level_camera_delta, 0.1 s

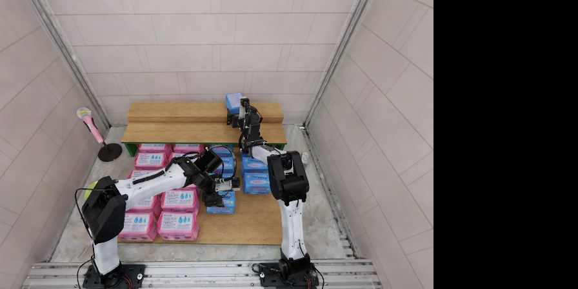R 97 640 747, -22 0 98, -98 -1 -22, 92. L 14 754 358, 50 87 0, 3 -1 100, 73. Camera 860, -1 77 64, 100 1 0

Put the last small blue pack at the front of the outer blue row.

R501510505496500499500 L496489496499500501501
